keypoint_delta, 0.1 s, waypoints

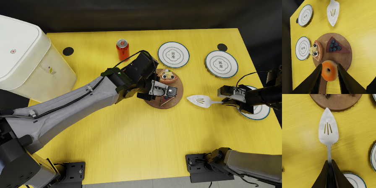R 384 529 165, -35 93 11, 23 -3 97, 11. L 84 499 215, 59 77 22, -20 41 -89, 41. Camera 612, 3 93 35, 100 -3 0

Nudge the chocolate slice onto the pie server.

R498500498498499507494500486 L499500501502499502500503494
